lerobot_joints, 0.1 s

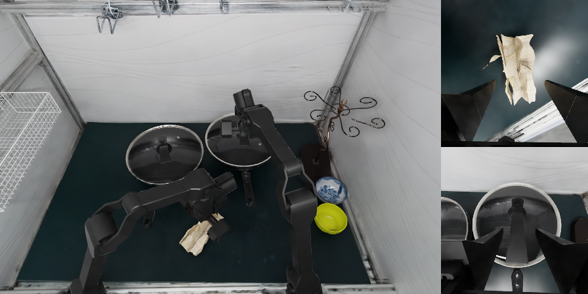R joints 17 121 118 -53 11 14, 523 -174 202, 59 -2 -81, 0 -100 2, 56. L joints -56 120 98 -71 0 -8, 217 -18 79, -3 4 -100, -75 -67 0, 86. Camera -136 -66 890, 65 -2 -76, -2 -100 0
{"right_j1.pos": 17.5, "right_j2.pos": 120.9, "right_j3.pos": 118.4, "right_j4.pos": -52.7, "right_j5.pos": 11.1, "right_j6.pos": 13.6, "right_grip.pos": 65, "left_j1.pos": -56.0, "left_j2.pos": 119.7, "left_j3.pos": 97.9, "left_j4.pos": -70.9, "left_j5.pos": 0.0, "left_j6.pos": -7.8, "left_grip.pos": 100}

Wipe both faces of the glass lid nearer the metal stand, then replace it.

{"right_j1.pos": 17.4, "right_j2.pos": 121.2, "right_j3.pos": 117.8, "right_j4.pos": -51.7, "right_j5.pos": 10.9, "right_j6.pos": 13.3, "right_grip.pos": 65, "left_j1.pos": -56.0, "left_j2.pos": 119.7, "left_j3.pos": 97.9, "left_j4.pos": -70.9, "left_j5.pos": 0.0, "left_j6.pos": -7.8, "left_grip.pos": 100}
